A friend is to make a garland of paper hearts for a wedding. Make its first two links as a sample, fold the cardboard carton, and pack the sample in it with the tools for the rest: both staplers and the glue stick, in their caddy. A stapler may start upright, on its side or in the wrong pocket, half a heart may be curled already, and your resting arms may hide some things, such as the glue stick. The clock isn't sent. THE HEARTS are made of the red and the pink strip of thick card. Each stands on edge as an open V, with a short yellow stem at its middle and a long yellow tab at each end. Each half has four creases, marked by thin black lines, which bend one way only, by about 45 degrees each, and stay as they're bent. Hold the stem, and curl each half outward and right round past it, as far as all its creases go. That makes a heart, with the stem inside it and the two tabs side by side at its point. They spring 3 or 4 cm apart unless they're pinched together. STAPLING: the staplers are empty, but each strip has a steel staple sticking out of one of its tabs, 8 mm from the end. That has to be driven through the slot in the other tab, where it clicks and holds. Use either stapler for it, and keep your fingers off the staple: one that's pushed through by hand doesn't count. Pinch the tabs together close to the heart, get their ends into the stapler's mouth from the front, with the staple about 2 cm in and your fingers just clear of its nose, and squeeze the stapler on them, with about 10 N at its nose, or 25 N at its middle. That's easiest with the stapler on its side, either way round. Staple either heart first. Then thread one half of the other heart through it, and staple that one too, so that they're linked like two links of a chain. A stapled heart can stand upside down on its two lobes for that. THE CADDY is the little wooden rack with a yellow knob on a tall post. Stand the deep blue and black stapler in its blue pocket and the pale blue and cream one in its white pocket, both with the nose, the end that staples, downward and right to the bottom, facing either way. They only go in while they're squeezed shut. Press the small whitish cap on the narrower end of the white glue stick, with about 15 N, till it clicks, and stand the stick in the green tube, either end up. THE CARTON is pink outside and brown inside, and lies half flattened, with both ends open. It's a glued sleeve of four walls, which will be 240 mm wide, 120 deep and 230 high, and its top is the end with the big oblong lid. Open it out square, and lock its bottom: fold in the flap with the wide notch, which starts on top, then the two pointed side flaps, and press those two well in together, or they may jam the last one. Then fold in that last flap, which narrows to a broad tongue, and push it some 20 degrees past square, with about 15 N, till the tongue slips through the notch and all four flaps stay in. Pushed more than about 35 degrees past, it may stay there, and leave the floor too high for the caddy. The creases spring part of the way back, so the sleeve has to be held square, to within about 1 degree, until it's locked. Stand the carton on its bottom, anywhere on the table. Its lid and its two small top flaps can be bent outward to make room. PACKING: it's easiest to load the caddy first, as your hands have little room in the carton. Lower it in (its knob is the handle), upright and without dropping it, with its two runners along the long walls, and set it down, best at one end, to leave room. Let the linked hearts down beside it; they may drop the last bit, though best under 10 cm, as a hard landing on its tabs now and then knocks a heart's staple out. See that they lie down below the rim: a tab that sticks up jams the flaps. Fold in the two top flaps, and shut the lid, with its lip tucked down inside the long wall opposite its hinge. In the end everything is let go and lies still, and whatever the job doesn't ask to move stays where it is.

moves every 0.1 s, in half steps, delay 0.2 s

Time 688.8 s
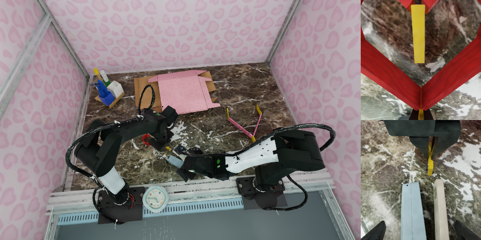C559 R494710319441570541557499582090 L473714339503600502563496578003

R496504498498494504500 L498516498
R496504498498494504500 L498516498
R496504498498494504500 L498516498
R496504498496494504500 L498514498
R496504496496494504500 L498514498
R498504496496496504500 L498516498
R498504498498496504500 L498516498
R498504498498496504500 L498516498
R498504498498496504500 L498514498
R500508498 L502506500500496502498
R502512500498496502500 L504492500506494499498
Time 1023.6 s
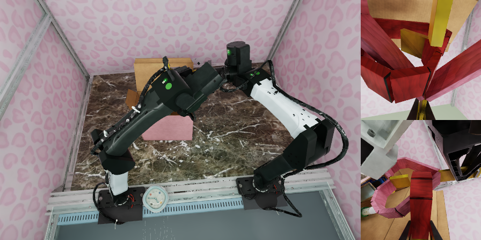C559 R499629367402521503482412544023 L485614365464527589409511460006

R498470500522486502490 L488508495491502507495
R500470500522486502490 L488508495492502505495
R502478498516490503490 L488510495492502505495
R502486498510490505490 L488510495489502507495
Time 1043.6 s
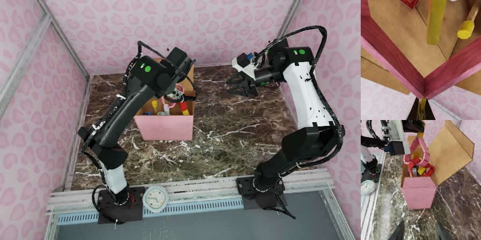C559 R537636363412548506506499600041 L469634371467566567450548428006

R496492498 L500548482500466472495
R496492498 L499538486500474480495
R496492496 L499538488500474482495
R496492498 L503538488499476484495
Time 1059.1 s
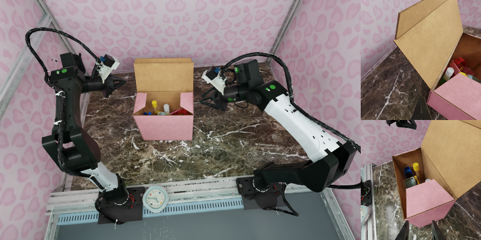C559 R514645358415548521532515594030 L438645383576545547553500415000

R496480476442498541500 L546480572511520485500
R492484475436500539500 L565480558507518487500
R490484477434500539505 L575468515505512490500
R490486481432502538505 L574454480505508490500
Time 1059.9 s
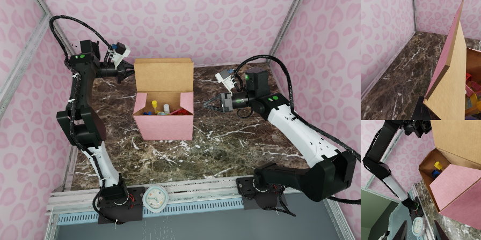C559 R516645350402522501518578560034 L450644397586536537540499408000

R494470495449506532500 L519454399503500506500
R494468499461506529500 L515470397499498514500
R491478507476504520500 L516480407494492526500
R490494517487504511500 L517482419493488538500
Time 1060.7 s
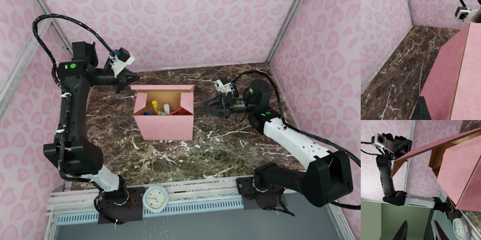C559 R515645348400503499503598517034 L456634374577549541543507410000

R497496510508504505500 L499560446470480540500
R497498510508504503500 L494558453475482534500
R497500508508504503500 L488554475478486524500
R495500508508504503500 L488548495481490516500
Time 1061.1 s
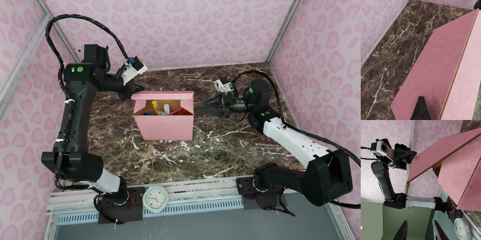C559 R515645348400503499502599517034 L459640366564568537547504412000

R495500508508504503500 L490538499485492511500
R495502510506506503500 L494534497485496509500
R497502510506506503500 L497526494489498507500
R497502510508506503500 L497520494492498505500
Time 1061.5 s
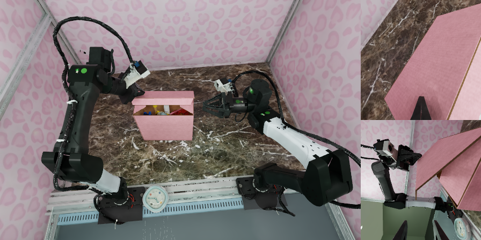C559 R515645348400503499502599517034 L458644365558573536551502414000

R497500510508506503500 L497518492492498505500
R497502510508506503500 L499518492492498505500
R497502510508506503500 L499518492492498505500
R497502510508506503500 L499518492494498505500
R497502510508506503500 L499518492494500505500
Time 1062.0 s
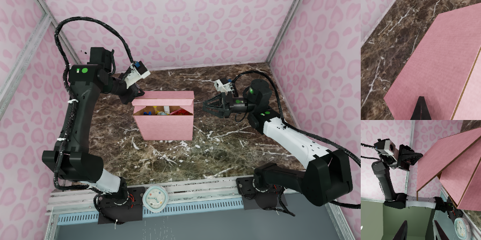C559 R515645348400503499502599517034 L458645365557574535551501414000

R497502510508506503500 L499518492494500505500
R497500510506506503500 L499516492494500505500
R497498508504504502500 L499516494494500505500
R497500506 L499516492494500505500
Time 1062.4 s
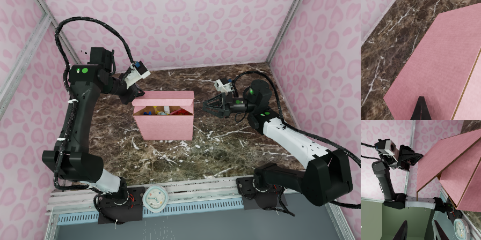C559 R515645349400502500502598518034 L458645365557574535551501414000

R498502504 L499516492494500505500
R498504504 L499516494494500505500
R498504504 L499516492494500505500
R498502504 L499516492494500505500
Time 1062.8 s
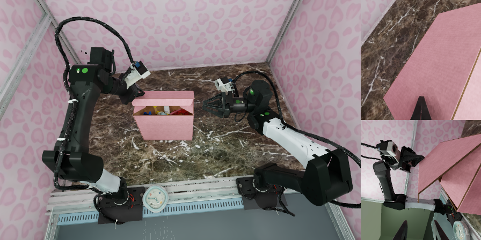C559 R515644349400501500501598520034 L458645365557574535551501414000

R498504504 L499516494494500505500
R498502502 L499516494494500505500
R498502502 L499516494494500505500
R498502504 L499516492494500505500
R498502502 L499516492494500505500
R498502502 L499516494494500503500
R498502502 L499516494494500503500
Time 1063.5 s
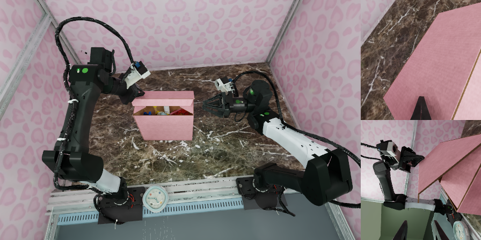C559 R515644349400501500501598520034 L458645365557574535551501414000

R498502502 L499514494494500503500
R481486510502504500500 L499516494494500503500
R466468517502506502500 L499514494494500503500
R454464518502506502500 L499514494494500503500
R456462518502506502500 L499516494494500503500
R469472515502506502500 L499514494494500503500
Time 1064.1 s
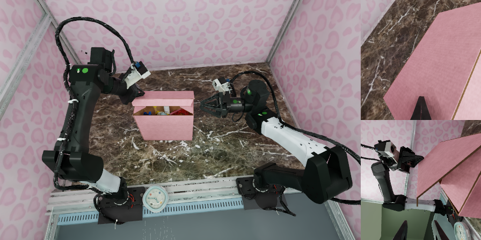C559 R512644350400501500502598519034 L458645365557574535551501414000

R475480514 L499514494494500503500
R477482510 L499514494494500503500
R483484507 L499514492494500503500
R492488505502502502500 L499514494494500503500
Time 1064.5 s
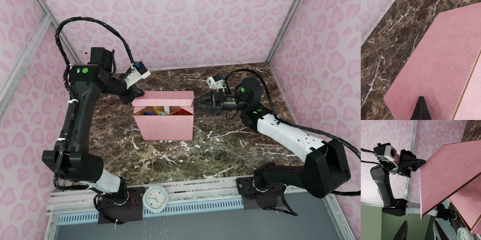C559 R506643351400502502502598518034 L458645365557574535551501414000

R498494504 L499514494494500503500
R498498502500500500500 L499514494494500503500
R498504502 L499512494
R498506500 L499510494
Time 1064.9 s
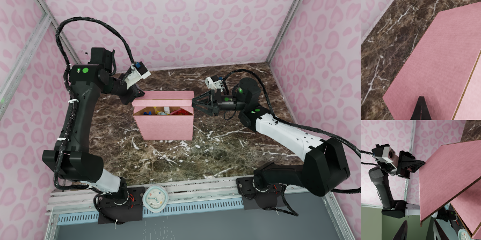C559 R505643351400502502502599517034 L458646365557575534551500414000

R498506500 L498510496
L498510496
R498502500500500500466 L498510496
R498500500500500500466 L498510496
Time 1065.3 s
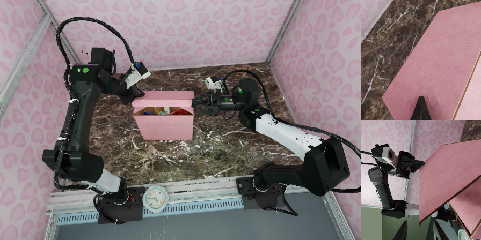C559 R505644351400502502503599516034 L458646365557575534551500414000

R498500500500500500487 L498508496
L498508496
L500508496
L498508496
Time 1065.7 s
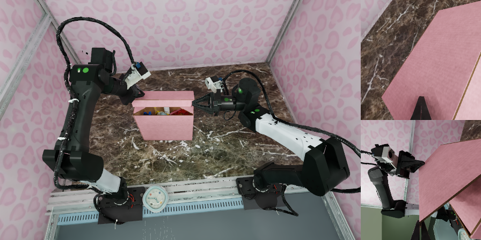C559 R505644351400502502503599516002 L458646365556575534551500414000

L498508496
L498508496
L498508496
L498508496
L498508496
L500508496
L500508496
L500506496
L500506496
L500506496
L500506496
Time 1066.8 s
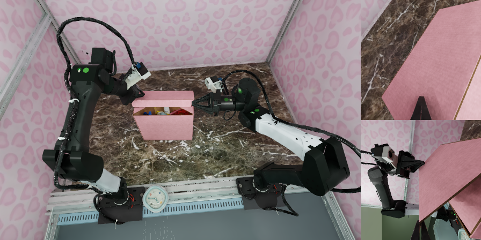C559 R505644351400502502503599516002 L458647365556576534552500414000

L500506496
L500506496
L500504496
L500502496
L500502496
L500502496
L500502496
L500502496
L500502496
L500502496
L500502496
L500502496
R502500500522500502499
R500500498544498502499 L500502496
R500506498566498502499
R502506498580498501499
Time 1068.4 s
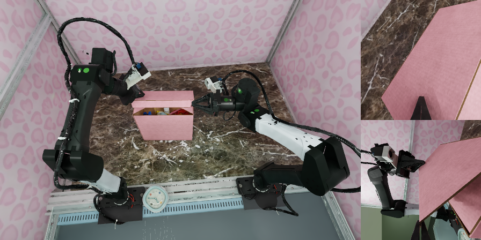C559 R505644351400503502503598518002 L458647365555576534552500414000

R502508498588498502499
R502508498592498502499 L502496500
R502510500596498502499 L502496500
R502512500596498502499 L502496502
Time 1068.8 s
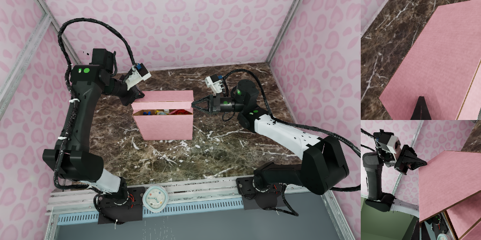C559 R505646351400502502503588547002 L458648364555577533552499414000

R502514500596498500499 L502494504
R502516498594498500499 L503492506
R504516498594498500499 L503490508506500499500
R504520498592498500499 L503490510508500499500
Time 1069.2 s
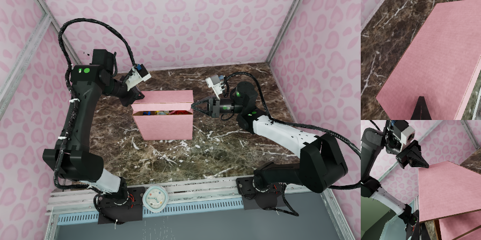C559 R504649351400502502502562578002 L458648363555578531552498414000

R504522498582498501499 L502480500512500497500
R502524496572498500499 L501470492518500498500
R503522494558498501499 L501472490520500498500
R503518492546498500499 L501472492522500498500
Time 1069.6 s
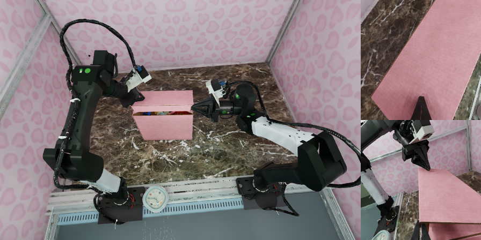C559 R504652352400501502502528596002 L458650362555578529552495414000

R503520492538498499499 L500476502522500498500
R503522490532498499499 L501482510520500498500
R503494488534498497499 L501486512520500498500
R505462488537498493499 L501486512522500498500
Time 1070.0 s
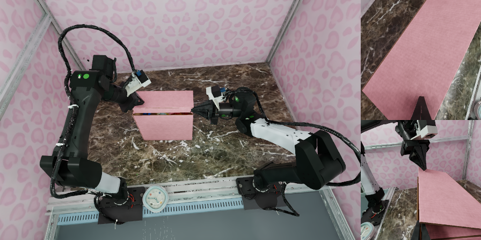C559 R505655351400501502502508600002 L458651358555578529552495414000

R503462488531498487499 L501484510522500498500
R503464490528496482499 L501486510520500498500
R502480498523496484499 L499492508516502497500
R500496504517498483499 L499498506512502497500
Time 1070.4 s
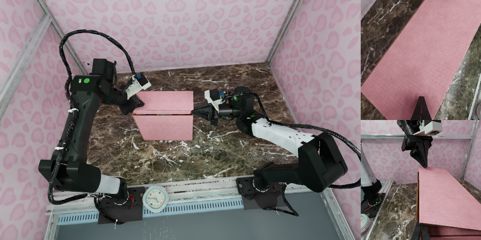C559 R504656350400508502502500600002 L458652357555577531552498414000

R502514498509498487499 L501506514508500499500
R504530496503498488499 L500516522502500498500
R505528494503498492499 L500514522
R505528494503498492499 L500514520
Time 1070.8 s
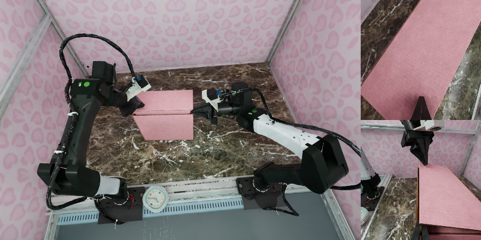C559 R504656350401514501501496600002 L458653357555577533551500414000

R505526494503498492499 L498514518
R505526494503498492499 L497512516
R505526494503498492499 L497512516
R503526494503498492499 L497512516
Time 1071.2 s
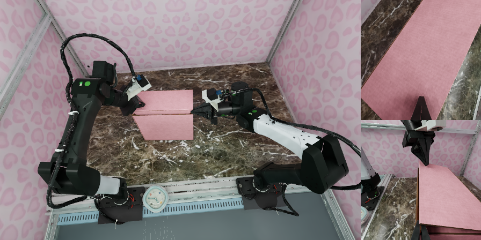C559 R504656350401514501501496600002 L458653357557576533550500414000

R503526494501498492499 L497512516
R502526496501498492499 L497512516
R502526496501498492499 L497512516
R502526496501498492499 L497512516
R502526496501498492499 L497512516
R502526496501498492499 L495512516
R502526496501498492499 L495512514
R502526496501498492499 L495512512
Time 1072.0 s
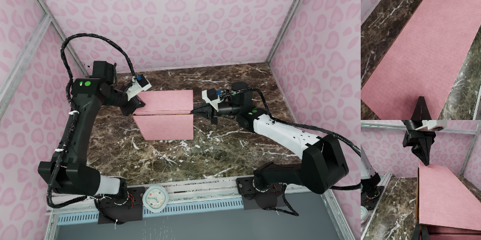C559 R504656350401514501501495600002 L458653358557575532550499414000

R502526496501498492499 L495514512
R502526496501498492499 L495514512
R502526496501498492499 L495514512
R502526496501498492499 L493512511
R502526496501498492499 L493512511
R502526496501498492499 L493512511
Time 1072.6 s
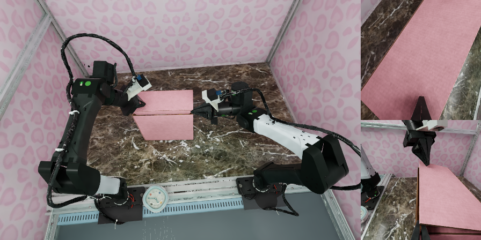C559 R504656350401515501501495600002 L458653358557575532550499413000

R502526496501498492499 L493512511
R502526496501498492499 L493512511
R503526494501498494514 L493512511
R502526496501498494511 L493512511
R503524494499498494508 L493512511
R501516492494496495500 L493510507
R501514490494496495500 L493510507
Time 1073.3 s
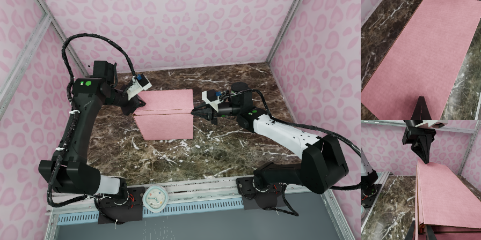C559 R505657351401516503502492600013 L459653358558575533550499413000

R499512490492496497500 L493510507
R499510490492496497500 L494508505
R499508490492496499500 L494508505
R513506487492494499500 L494508505
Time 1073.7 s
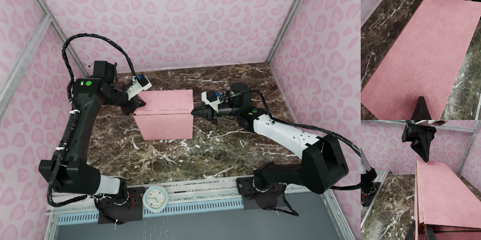C559 R505658351402517504502491600013 L459654359558575533550499413000

R525502486492494499500 L494508505
R539496485492496497500 L494508505
R550486480492496495500 L492506505
R556472479491496493507 L494504503
R556458477493496493507 L498496502506498501500
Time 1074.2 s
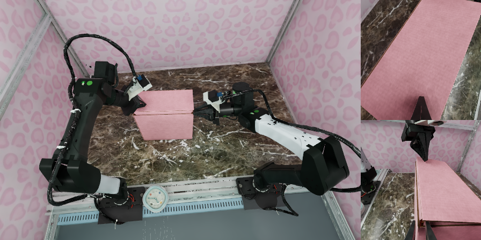C559 R508659352402519505504492600013 L458656359557576531550497414000

R556442477491496491512 L498496500506500501500
R559438473487498487508 L496502496506498501500
R561438469483500485507 L495508494502498502500
R563442463481500482500 L493516491498498504500
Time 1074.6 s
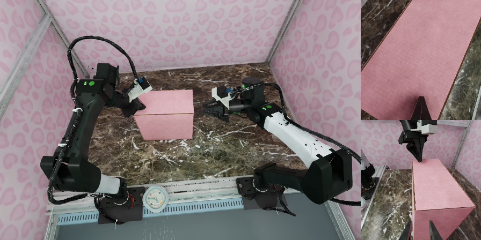C559 R516653353404525510508491599025 L457659358555578529551496414000

R554460460479498484500 L493520489492498505500
R542472459479498488500 L491524487490498505500
R525494464478496494500 L489526485487498507500
R515502471480496498500 L489528485487496507500
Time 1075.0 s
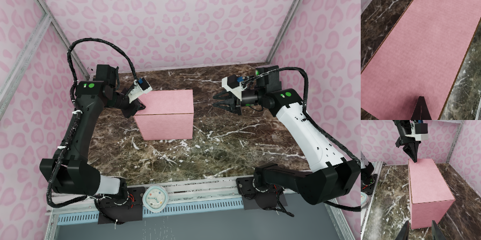C559 R525642353407534514511490599029 L457659358555577531551498414000

R508500479484496503500 L489528485487496507500
R503492484490496503500 L489528485487496507500
R503488488492498505500 L493520489490498505500
R503486488494498505500 L495512492494498503500
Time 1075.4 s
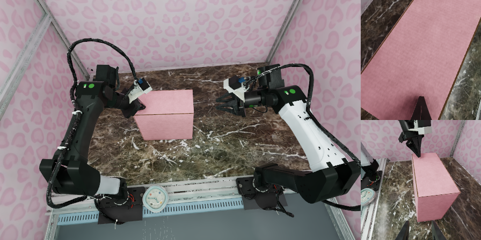C559 R527644350408538511510496599029 L458659358555577532551499414000

R503484490494498505500 L498504496498498500500
R503484490494498505500 L500496500500500498500
R503484490493498507500 L498476500
R503486490493498507500 L496454500502498498500
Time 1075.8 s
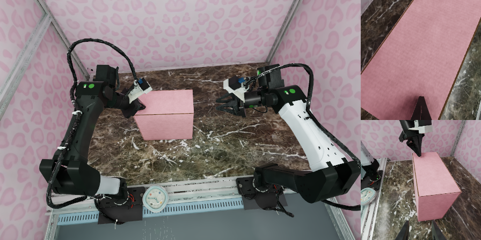C559 R527644350408539511510496599029 L458659358555577532551499414000

R503486490493498507500 L480434498506494495514
R503486490493498507500 L464414497513492493508
R501486490493498507500 L448398500521488488519
R501486490493498507500 L444392501525488484512
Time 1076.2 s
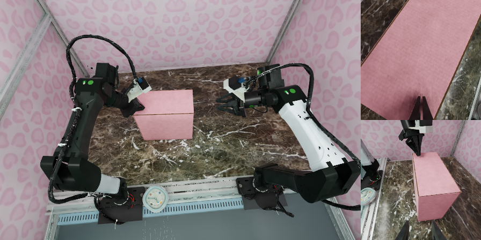C559 R527644350408539511510496599029 L455658357553580528553494415006

R501486488494498505500 L458406498524494482509
R501486488494496505500 L466410497526496482509
R501486488494496505500 L472416500526498482508
R501484490493498507500 L474416500528498482500
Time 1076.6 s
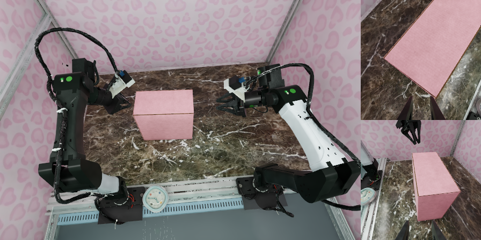C559 R527644350408539511510496599029 L443649357550579536562496422024

R499486490495498508500 L480420502528500482500
R499486490495498508500 L490424503527502484500
R499486490495496508500 L502432504525504486500
R499486490495496508500 L504434504527504488500
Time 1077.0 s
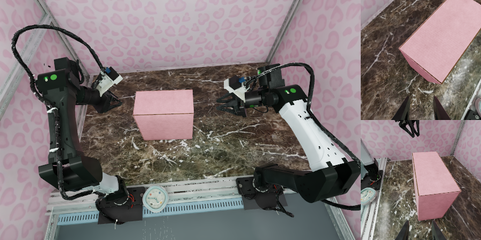C559 R528644350409539511510497599029 L435645356551576540567494426029

R499486490495498508500 L504436504527504488500
R499486490495498508500 L499436506527502490500
R499486490495498508500 L501436508527502490500
R499486490495496508500 L501436508527502490500
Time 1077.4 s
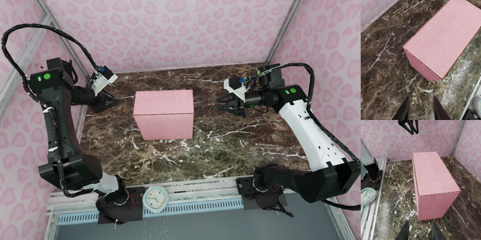C559 R528644350409539511510497599029 L433643355552575541568493427029

R499486490495496508500 L501436508527502490500
R499486490495498508500 L505438508527504492500
R499486490493498507500 L511442509527504492500
R499486490495498508500 L515446507525506492500
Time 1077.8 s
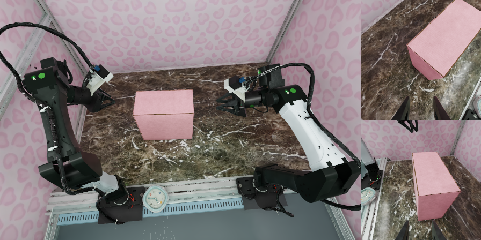C559 R528644350409539511510496599029 L430641355552574543569493428029

R499486490495496508500 L515446507525504492500
R499486490495496508500 L513446507525504492500
R499486490495496508500 L513446507525504492500
R499486490493498507500 L513446507525504492500
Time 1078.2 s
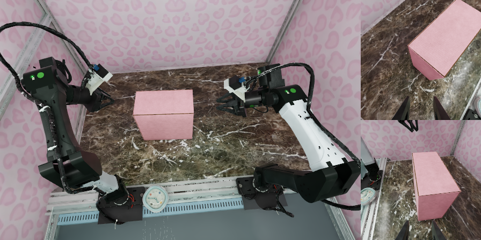C559 R528644350409539511510496599029 L430641355552574543569494428029

R499486490493498507500 L515446507525504492500
R499488490495498506500 L515446507525504492500
R499488490495498506500 L515446507525504492500
R499488490495498506500 L515448507525504492500
R499488490495498506500 L513448507525504492500
R499488490495498506500 L513452507523504494500
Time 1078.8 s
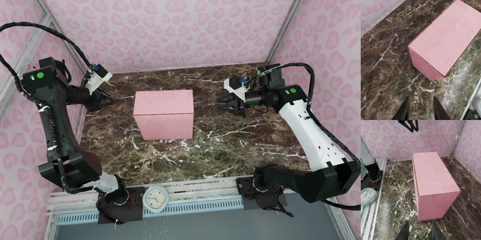C559 R528644350408539511510497599029 L430641355553573543569494427029

R499488492495498506500 L512456505520504496500
R501490492496498504500 L512458505520504496500
R501492494 L512460505518504496500
R500494496 L512462505519504494500
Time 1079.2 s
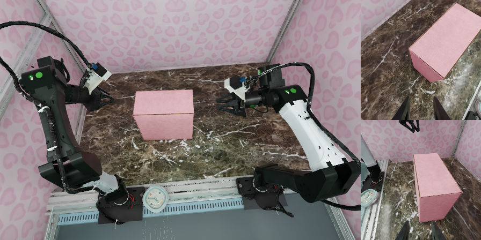C559 R527643349408537510510498600029 L430639356553572545568495427029

R500496498 L512462505519502494500
L512462505519502494500
L512464505516502495500
L512464505516502495500
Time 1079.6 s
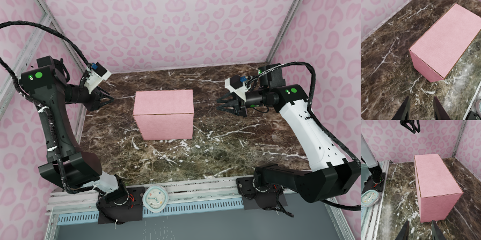C559 R527642349408537509509499600029 L430639356553572545568495427029

L512462505516502495500
L512464505516502495500
L512462505516502495500
L512464505517502493500
L512464505517502493500
L512464505517502493500
L512464505517502493500
L512464505517502493500
L510466503516502495500
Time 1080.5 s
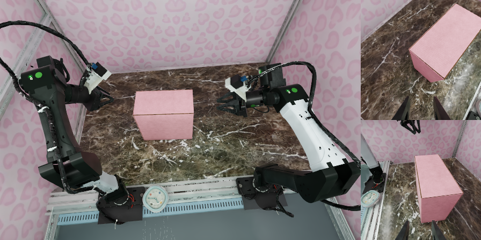C559 R527642349407537509509499600029 L430639356553571545568495427029

L508472503514502497500
L506480501510502501500
L502486502508500501500
L502488502508500503500
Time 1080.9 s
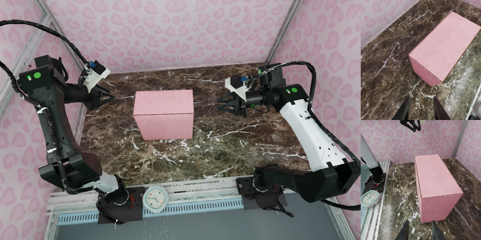C559 R527642349407537509509500600029 L431636356556568547567496426029

L502490502506500501500
L502490502506500503500
L502492502506500503500
L502492502506500503500
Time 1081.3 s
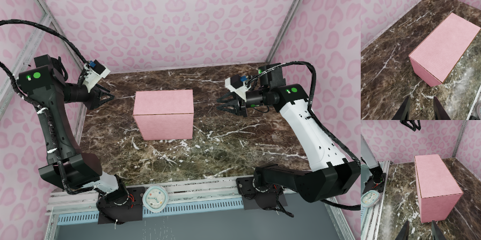C559 R527642349407537509509500600029 L432635356556568548567497426029

done
